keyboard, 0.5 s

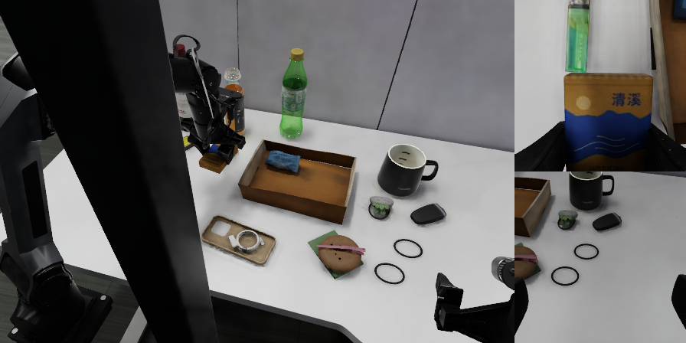R 288 434 229, 17 51 84, 98 -4 -18, 99. L -87 552 615, 8 98 17, 90 1 -44, 50. Camera 653, 0 70 71, 100 0 0

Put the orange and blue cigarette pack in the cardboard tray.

L> d70 r2 s13 q3 x3
